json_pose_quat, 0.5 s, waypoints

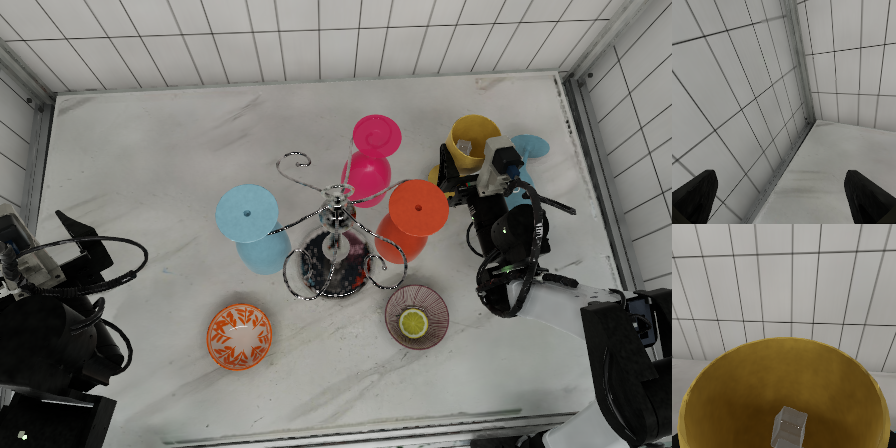R 495 -234 168, 99 13 2, 13 -99 -1, 80. L 329 365 325, 80 59 -13, 54 -80 -27, 92. Camera 162 26 802, 32 -5 -95, -8 -100 2
{"right": {"position": [0.495, -0.234, 0.168], "rotation": [0.047, -0.699, -0.041, -0.713], "gripper": 0.080}, "left": {"position": [0.329, 0.365, 0.325], "rotation": [0.290, -0.739, -0.132, -0.593], "gripper": 0.092}}

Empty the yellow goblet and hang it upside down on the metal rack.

{"right": {"position": [0.403, -0.278, 0.214], "rotation": [-0.081, -0.650, 0.179, -0.734], "gripper": 0.074}, "left": {"position": [0.328, 0.365, 0.325]}}
